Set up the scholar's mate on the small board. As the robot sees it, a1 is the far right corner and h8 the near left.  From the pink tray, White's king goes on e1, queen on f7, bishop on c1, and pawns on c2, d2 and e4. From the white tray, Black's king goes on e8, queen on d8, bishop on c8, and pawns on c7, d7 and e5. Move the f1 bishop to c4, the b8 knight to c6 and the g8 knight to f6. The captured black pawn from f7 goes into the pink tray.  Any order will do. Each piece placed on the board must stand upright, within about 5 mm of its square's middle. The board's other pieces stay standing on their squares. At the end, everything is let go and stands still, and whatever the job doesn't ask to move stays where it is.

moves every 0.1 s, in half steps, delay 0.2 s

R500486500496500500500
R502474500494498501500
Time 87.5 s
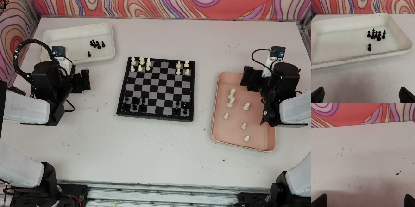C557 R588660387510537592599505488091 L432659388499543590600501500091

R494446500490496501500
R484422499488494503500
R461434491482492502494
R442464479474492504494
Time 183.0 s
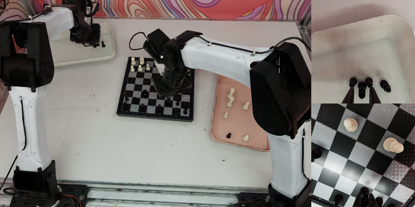C557 R512666366493599515594501533010 L441670434503587549600500494017

R503494514
R503490514
R503488514
R503488512
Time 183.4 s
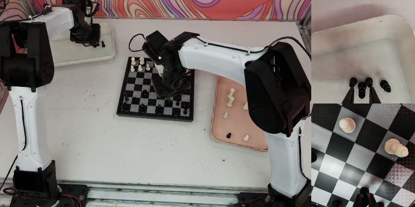C557 R512668366494599514595501532009 L441670434503587549600500494017

R503488512
R503490510
R503494508
R502496504
hold
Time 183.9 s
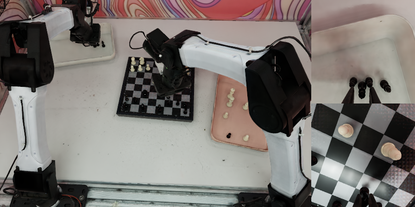C557 R512667367494599516595501531009 L441670434503587549600500494017

hold
hold
hold
R502504502
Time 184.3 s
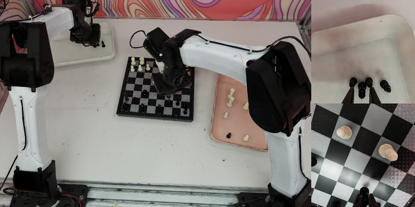C557 R513666368494599516595501531009 L441670434503587549600500494017

R503508506502500498492
R503510506
R500512504
R496516502502498498492
R496516502
R496514502
R498512500
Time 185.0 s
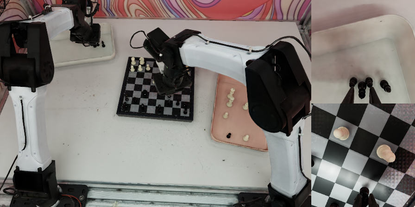C557 R513667368495599517595499531009 L441670434503587549600500494017

R498510500
R496510498
R496510498
R498510498
R502510498
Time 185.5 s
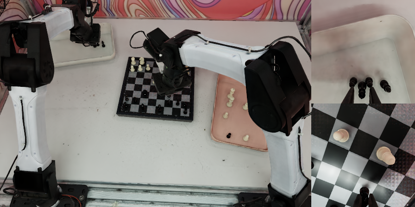C557 R513667369495598517595499531009 L441670434503587549600500494017

R502508498
hold
hold
hold
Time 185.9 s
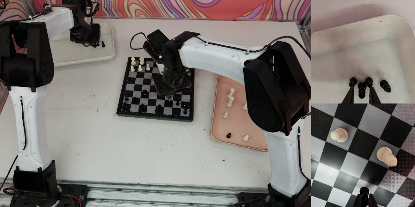C557 R513668369495598517595499531009 L441670434503587549600500494017

R500500500498500500514 L500502500498500500483
R500502500498500500510 L500502500498500500483
R500500500500500500508 L500502500498500500494
L500504500498500500494
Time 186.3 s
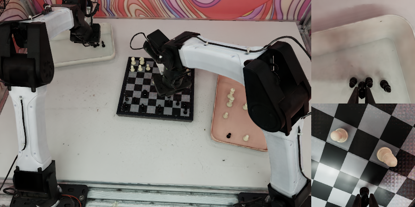C557 R513668369495598517595499531015 L441669434503587549600500494006

R498482500 L500492496500500500494
R498470500504500502500 L500478496502502500494
R498452500507500507500 L500454494506502500494
R500432502511500509500 L503432492510504499494
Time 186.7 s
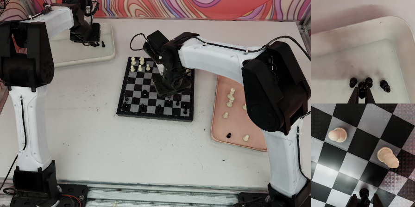C557 R513669369496599517595499531019 L441669434503587549600500494006

R500406502513500511500 L509404487514506499494
R500386500513500511500 L516380481518506498494
R527402490515498509500 L525376468516506497494
R550426482517496507500 L530386456512506497494
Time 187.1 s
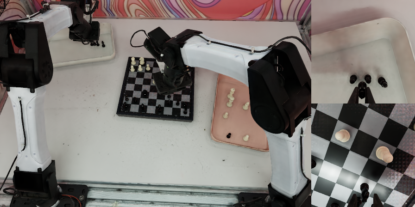C557 R513664369494598519595500531019 L441665433504587550600500493006

R575452470518492505500 L541420439506508497494
R578466476520492506500 L554448426502508496494
R574470484523490508500 L561470417500508496494
R567468488525488508500 L561476419502504494494
